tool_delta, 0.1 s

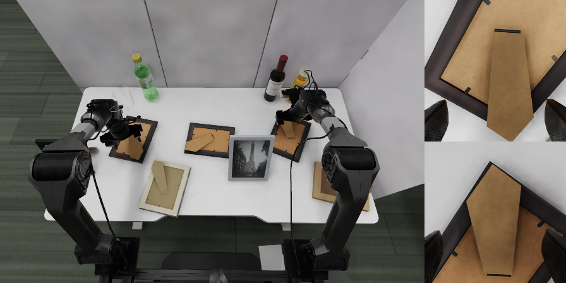R 302 782 480, -2 97 25, 99 -2 16, 84. L -328 778 380, -2 100 -3, 93 3 37, 81. Camera 848, -1 90 44, 100 1 0

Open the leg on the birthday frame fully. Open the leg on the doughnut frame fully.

R499499500500499500501 L501511504498501503501
